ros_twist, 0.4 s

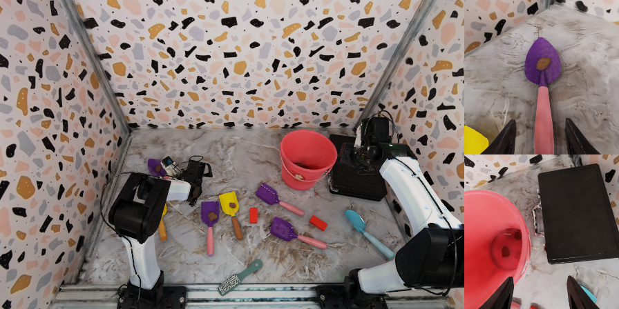R 382 -342 235, 59 -13 -80, -31 -95 -8, 56. L 417 304 60, 60 60 -53, 71 -71 -1, 47. Camera -138 67 871, 65 -1 -76, -1 -100 0

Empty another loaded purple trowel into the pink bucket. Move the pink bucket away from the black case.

right_twist: {linear: {x: 0.033, y: 0.023, z: -0.044}, angular: {x: 0.05, y: -0.07, z: -0.16}}
right_gripper: {position: 0.056}
left_twist: {linear: {x: 0.000, y: 0.000, z: 0.000}, angular: {x: 0.00, y: 0.00, z: 0.00}}
left_gripper: {position: 0.046}
